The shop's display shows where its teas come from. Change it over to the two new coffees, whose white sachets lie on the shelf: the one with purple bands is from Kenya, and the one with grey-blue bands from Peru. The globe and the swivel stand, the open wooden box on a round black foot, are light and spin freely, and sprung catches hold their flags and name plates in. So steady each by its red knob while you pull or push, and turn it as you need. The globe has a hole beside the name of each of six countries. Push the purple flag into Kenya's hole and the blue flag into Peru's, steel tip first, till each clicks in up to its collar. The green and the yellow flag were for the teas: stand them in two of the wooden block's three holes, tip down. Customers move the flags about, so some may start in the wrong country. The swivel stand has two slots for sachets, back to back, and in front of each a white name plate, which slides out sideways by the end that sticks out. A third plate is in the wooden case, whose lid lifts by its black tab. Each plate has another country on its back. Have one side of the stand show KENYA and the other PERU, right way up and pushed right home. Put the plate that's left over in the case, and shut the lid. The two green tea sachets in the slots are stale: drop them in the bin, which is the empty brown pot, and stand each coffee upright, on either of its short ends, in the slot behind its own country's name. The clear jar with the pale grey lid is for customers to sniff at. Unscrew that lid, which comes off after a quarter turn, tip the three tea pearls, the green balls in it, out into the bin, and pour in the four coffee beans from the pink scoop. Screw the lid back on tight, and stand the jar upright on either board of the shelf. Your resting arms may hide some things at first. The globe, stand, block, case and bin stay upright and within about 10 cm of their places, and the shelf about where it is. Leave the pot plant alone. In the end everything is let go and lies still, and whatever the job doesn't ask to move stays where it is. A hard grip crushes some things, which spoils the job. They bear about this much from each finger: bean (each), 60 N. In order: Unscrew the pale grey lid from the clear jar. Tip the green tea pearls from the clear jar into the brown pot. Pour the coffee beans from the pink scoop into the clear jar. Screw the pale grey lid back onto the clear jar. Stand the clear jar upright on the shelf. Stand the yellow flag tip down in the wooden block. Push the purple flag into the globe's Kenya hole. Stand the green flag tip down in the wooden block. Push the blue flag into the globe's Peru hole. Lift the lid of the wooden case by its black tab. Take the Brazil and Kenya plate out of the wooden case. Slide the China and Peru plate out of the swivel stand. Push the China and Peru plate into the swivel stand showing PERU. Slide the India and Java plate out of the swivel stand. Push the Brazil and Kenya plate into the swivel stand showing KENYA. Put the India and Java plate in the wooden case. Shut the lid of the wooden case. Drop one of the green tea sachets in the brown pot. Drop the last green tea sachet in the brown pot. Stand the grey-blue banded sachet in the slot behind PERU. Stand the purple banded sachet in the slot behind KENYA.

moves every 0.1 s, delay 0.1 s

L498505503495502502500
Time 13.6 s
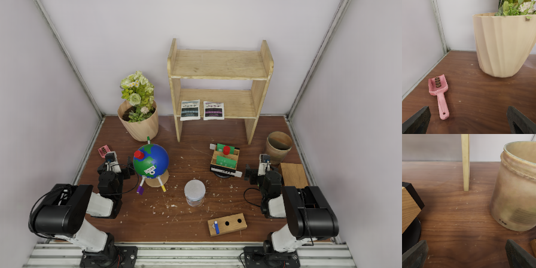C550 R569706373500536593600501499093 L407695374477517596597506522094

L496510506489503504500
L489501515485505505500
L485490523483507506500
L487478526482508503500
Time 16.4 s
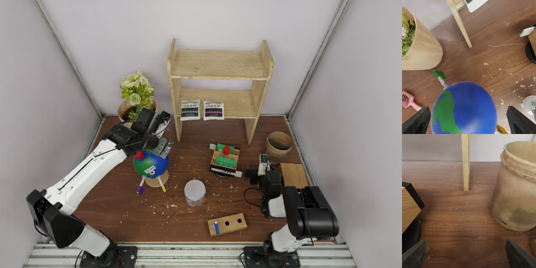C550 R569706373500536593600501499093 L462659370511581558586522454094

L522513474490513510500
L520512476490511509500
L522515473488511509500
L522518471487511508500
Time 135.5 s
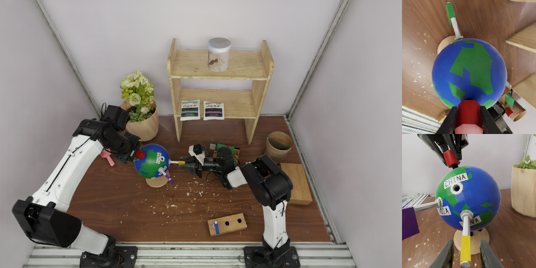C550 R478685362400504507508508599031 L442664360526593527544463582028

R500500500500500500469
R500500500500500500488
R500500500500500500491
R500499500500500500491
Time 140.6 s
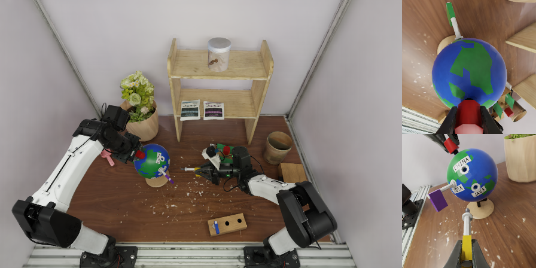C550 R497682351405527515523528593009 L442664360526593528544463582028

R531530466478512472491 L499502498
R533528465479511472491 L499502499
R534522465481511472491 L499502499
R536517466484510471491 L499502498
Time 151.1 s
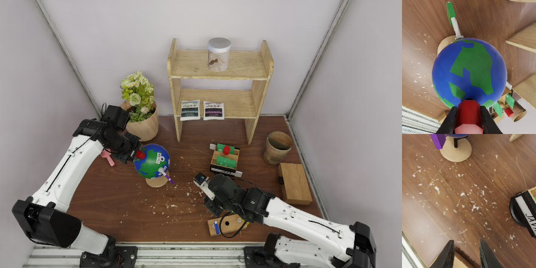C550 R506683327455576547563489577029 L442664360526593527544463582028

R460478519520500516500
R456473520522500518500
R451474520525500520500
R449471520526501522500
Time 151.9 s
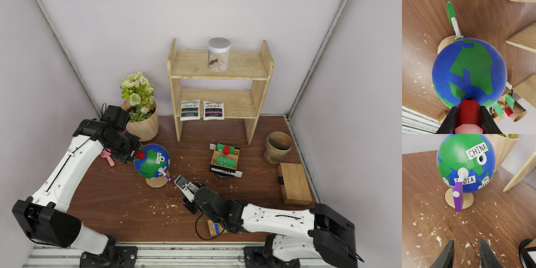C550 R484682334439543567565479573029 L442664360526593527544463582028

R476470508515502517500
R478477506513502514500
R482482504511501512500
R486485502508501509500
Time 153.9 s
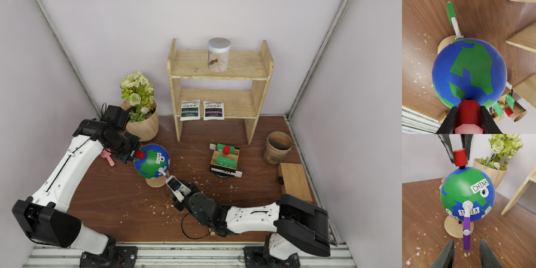C550 R474677337435520573570478568029 L442664360526593527544463582028

R493498509504501501500
R490499513505501500500
R490495514505501501500
R490490513504501503500
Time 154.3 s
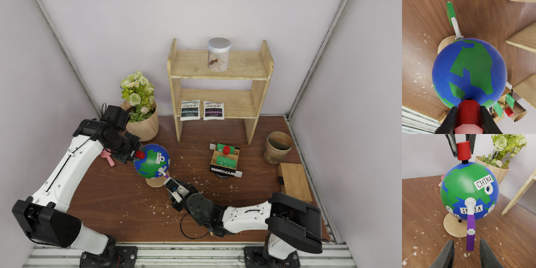C550 R472681338435521573569474568029 L442664360526593527544463582028

R492489513503501503500
R494491512502501503500
R495493511
R495496511
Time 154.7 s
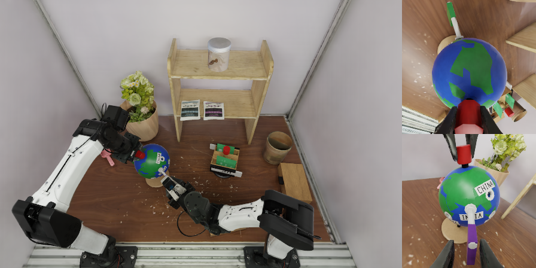C550 R469680341436518574569473567029 L442664360526593527544463582028

R494497511500501501500
R494495510
R496494507
R498495506
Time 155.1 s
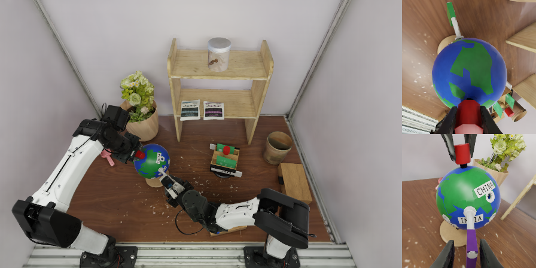C550 R468680342436518575570473566029 L442664360526593527544463582028

R499498505
R499498505
R499498505
R499498504
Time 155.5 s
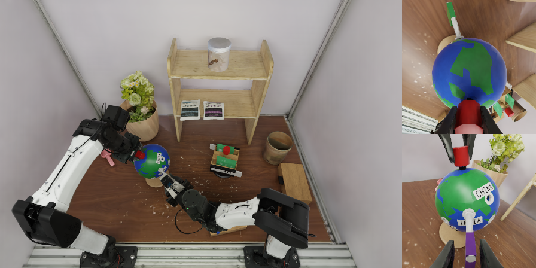C550 R468680343437517575571473566029 L442664360526593527544463582028

hold
hold
R500502499
hold
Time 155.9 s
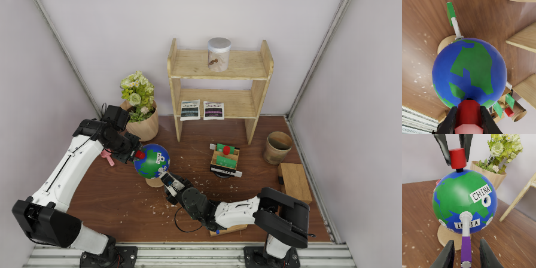C550 R468679344437517576571473565029 L442664360526593527544463582028

hold
hold
hold
hold
R500499500500500500470
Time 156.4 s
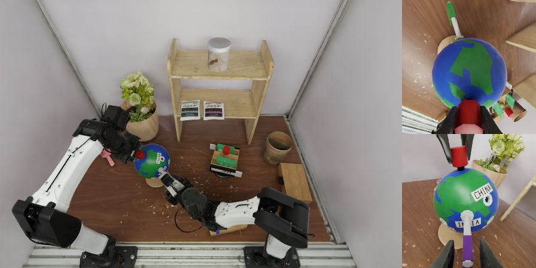C550 R468680344437518575570473566029 L442664360526593527544463582028

R500499500500500500470
R500499500500500500487
R501499501500500501491
R501499500500500501491
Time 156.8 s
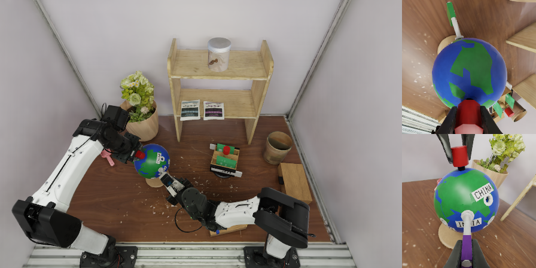C550 R468680344436518575570473566009 L442664360526593527544463582028

R501499501500500500491
R500499498 L492508498498498503490
R499498496501499501491 L483515496496496507490
R498498495 L479522494493495510490
R499497494 L475528492490494512490
R499497494 L477523497493494511490
R500497494501499501491 L479519501495494510490
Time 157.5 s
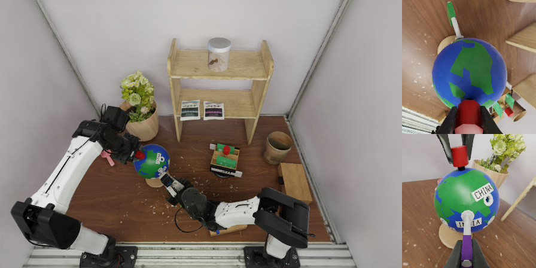C550 R468680344436518575570473566009 L442664359526592528544463582028

R501496494 L479518503496494510490
R501496493 L479517503497494510490
R502496491 L479517503496494510490
R504496490 L479517503496495510490
R508496488 L481521498493496510490
R511496486500500501491 L482525492490497510490
R513497485 L486520494492497508490
R513497486 L490516496494498506490
R511498489 L493514497495499504490
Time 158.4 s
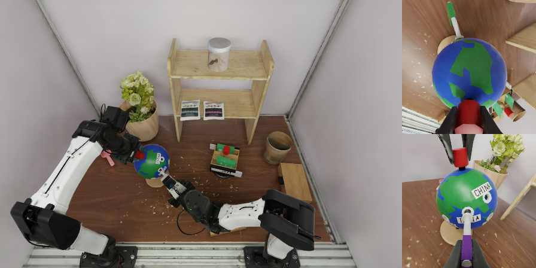C550 R470679341435518574569473567009 L442664359526592528543463582028

R510499490500502500491 L495511498496499503490
R508500492 L496510498496500503490
R508499491 L497508499497500502490
R509499491 L498507498498500501490
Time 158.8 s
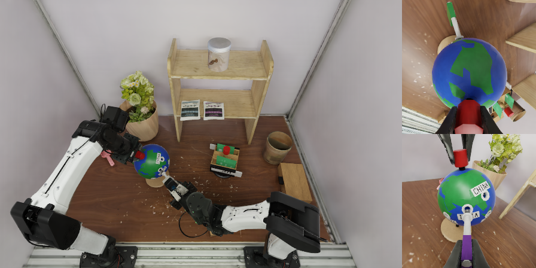C550 R471678339436518575570473566009 L442664359526592528543463582028

R510498489 L499505499499501500490
R509498489 L501503499
R508499491 L501503499
R506501494 L501503499
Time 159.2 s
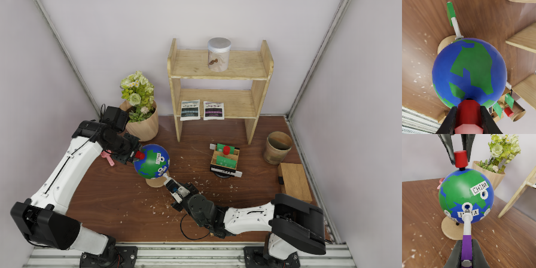C550 R473677337436518575570472566009 L442664359526592528543463582028

R505502496 L500503500
R505502496 L500503500
R504501496 L500503500
R504501496 L500503500
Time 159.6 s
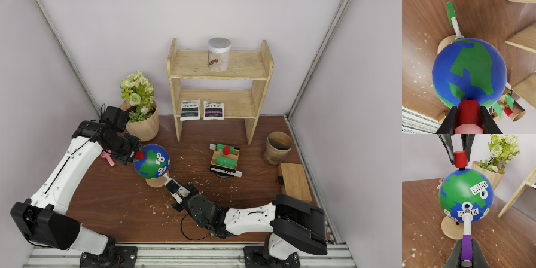C550 R473677337436518575570472566009 L442664359526592528543463582028

R503500496 L500503500
R502499498 L500503500
L500503500
L500503500
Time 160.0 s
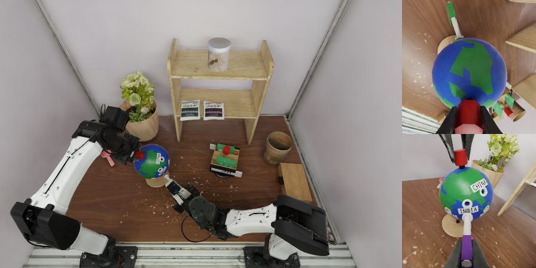C550 R474678336437518575570473566009 L442664359526592528543463582028

L500503500
L500503500
L500503500
R501497499499496504491 L500503500497492497490
R501494498498492508491 L500503500495484495490
R503492497497489511491 L500503500494480494490
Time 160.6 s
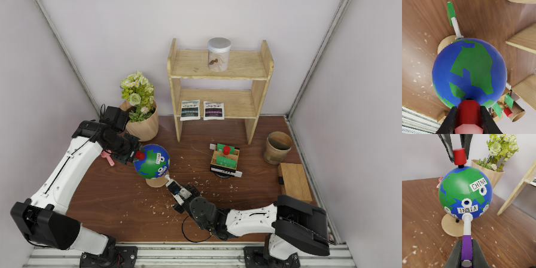C550 R475678336436518575570474566009 L442664359526592528541463584028

R504490497497488513491 L500503500493479493490
R504489497497487514491 L500503500493479493490
R504489496497487514491 L500503500493478493490
R506491498495483515491 L500503500493476492490
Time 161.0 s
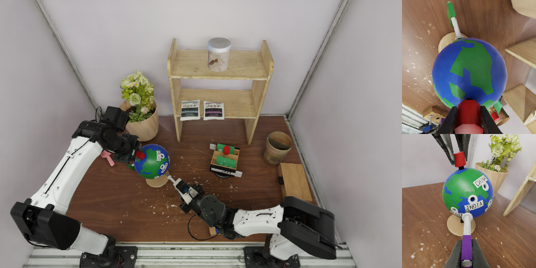C550 R478678335429515569567483572009 L442664359526592528522466592028

R509493501493480517491 L500502500492474492490
R506497510490477515491 L500502500494480494490
R499500513488476514491 L500502500496487496490
R491499506491478510491 L500502501497493497490
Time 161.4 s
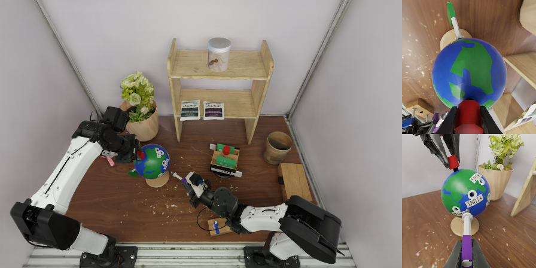C550 R484679340420510560560498580009 L442664359526592528500471596028

R488502503492480507491 L500502501498496498490
R488496504495484506491 L500502501
R490494509496487506491 L501502500
R493496512497490505491 L501502500
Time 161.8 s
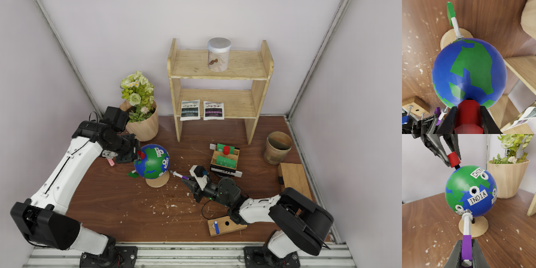C550 R484681344412511547548510587009 L442664359526592528496472596028

R494498508498491503491 L501502500
R494498506499493503491 L501501501500500499520
R496497507500495502491 L500501501500500499520
R496498509500497502491 L501498503502500499515
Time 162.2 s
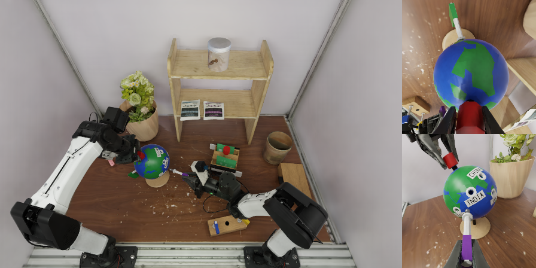C550 R483682346410510542543514589009 L441666357525594523495477597039

R498498511 L504486514510500497500
R498499512 L505485515511501496500
R498499509 L504485515511501496500
R497498506 L505485515511501496500
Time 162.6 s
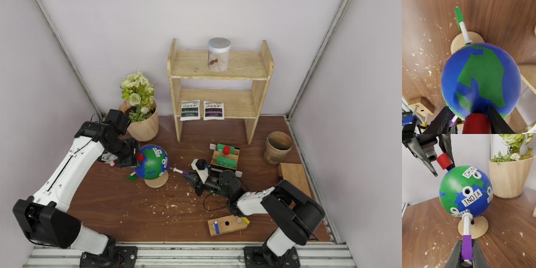C550 R484682349410510542543516589009 L440668355524595520495481598047

R496497504 L505485515511501496500
R496497504 L505485515511501496500
R497497504 L505485515511501496500
R497497504 L504485515511501497500
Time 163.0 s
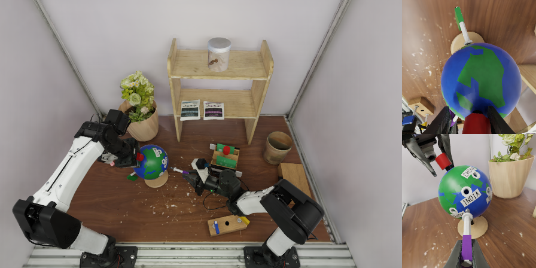C550 R483682349410510542543516589009 L440668355524595520495481598047

R498498504 L505485515510501497500
R498499502 L505486515510501497500
L505487515510501497500
L504488514508501497500
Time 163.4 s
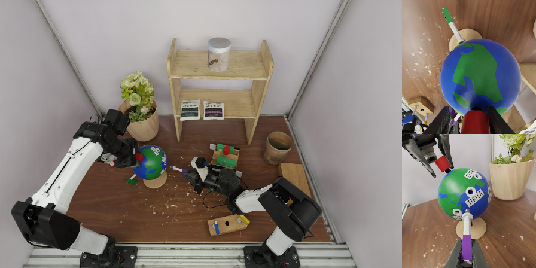C550 R483681350409509540541515590009 L441667355525594522495479598047

L503491512507500498500
L502494509504500499500
L501497506
L500498503
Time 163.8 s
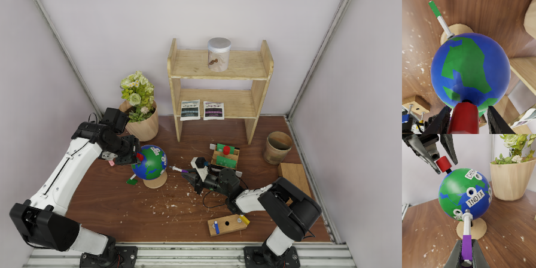C550 R483681350409509540541515590009 L442665358527592527495473596047

hold
L499502500
L499502500
L499502500
L499502500
L499502500
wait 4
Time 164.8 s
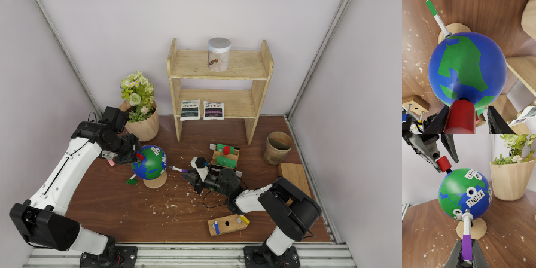C550 R483681350409509540541515590009 L442664359527592528494473596047

hold
L500499499
L500497500
L500497500504512505500
L500498500508524508500
L500498500513540513500
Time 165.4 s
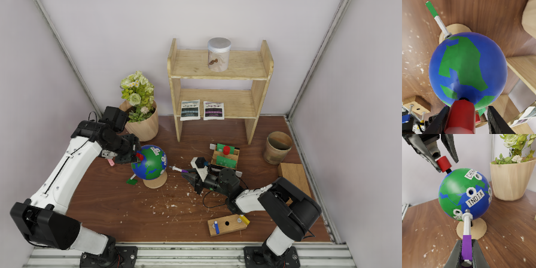C550 R483681350409509540541515590009 L441664359527592527500472596047

L501498500516551516500
L501498500518558518500
L501498500519561519500
L500499500520563520500
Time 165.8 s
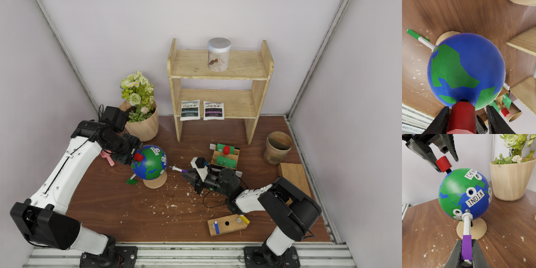C550 R483681350409509540541515590009 L441664359527592527545463581047

L501499499520564520500
L501499499520564521500
L501499499520565521500
L501499499520565521500
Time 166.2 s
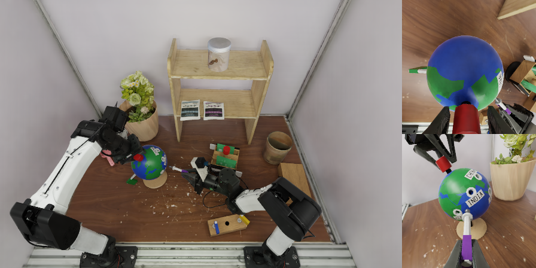C550 R483681350409509540541515590009 L441664359527592528588465533047

L500499499520565521500
L501499499520565521500
L501499499520565521500
L501499499520565521500
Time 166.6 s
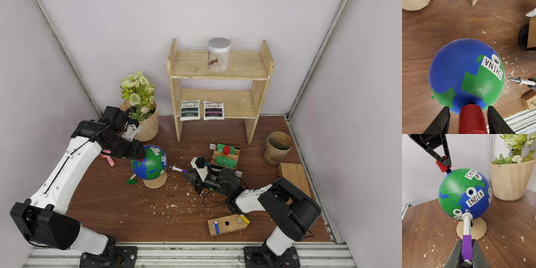C550 R483681350409509540541515590009 L441664359527592528594482470047

L501499499520565521500
L501499499520565520500
L501499499520565520500
L501499499518560519500
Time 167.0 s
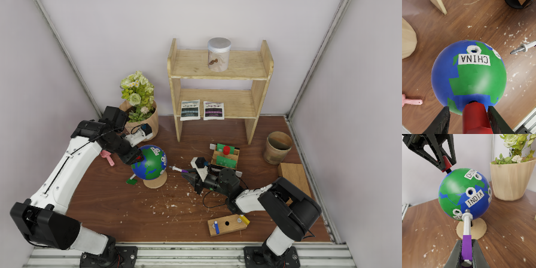C550 R483681350409509540541515590009 L441664359527592528559507420047

L501499499517555517500
L501499499512538512500
L501499499508523507500
L501499500504512503466
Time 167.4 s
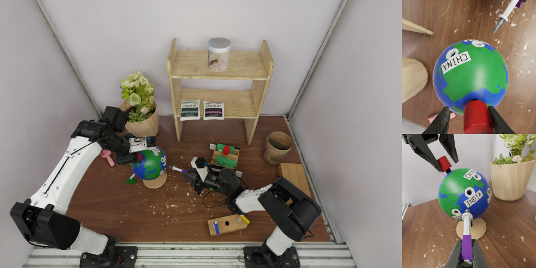C550 R483681350409509540541515590009 L441664359527592528514525404047

L501499500503506501466
L501498501503503500482
L502498502503501500485
L502498502502501499485
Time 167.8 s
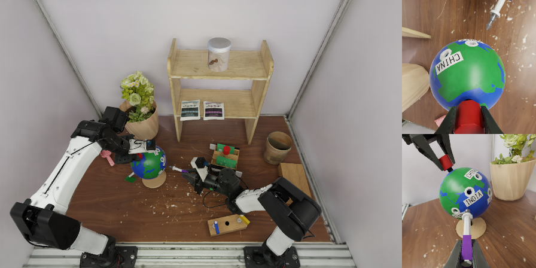C550 R483681350409509540541515590009 L441664358526593527506527404030

L502498502502500499484
L502498502
L502498502
L502498502
L501498502
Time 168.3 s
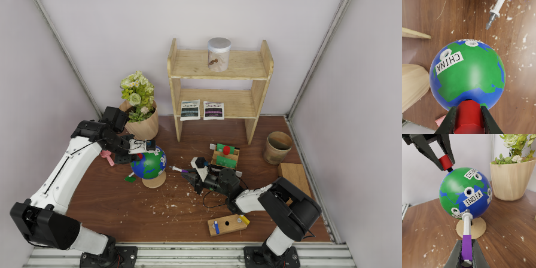C550 R483681350409509540541515590009 L441664358526593527505527404030

L501498502499492497490
L501498502497484494490
L501498502494473491490
L501498501491466489490
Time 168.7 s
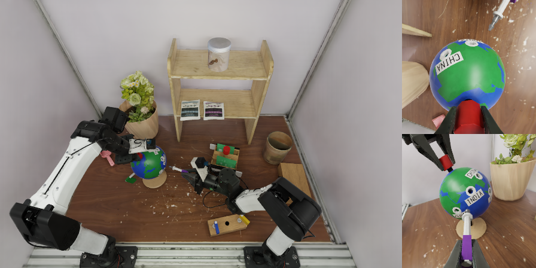C550 R483681350409509540541515590009 L441664358527592528513525404030

L501499500490464488490
L501499499490465489490
L500499498492475492490
L500499498494484495490
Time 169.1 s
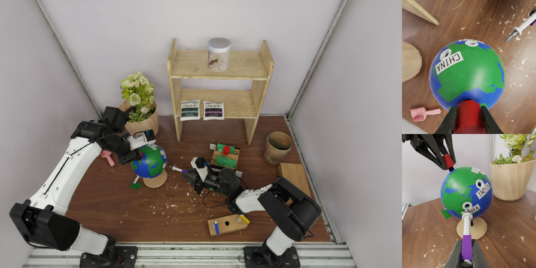C550 R483681350409509540541515590009 L441664359527592529544516411030

L499499498497491497490
L500499498498495498490
L500499498498497499490
L500499497
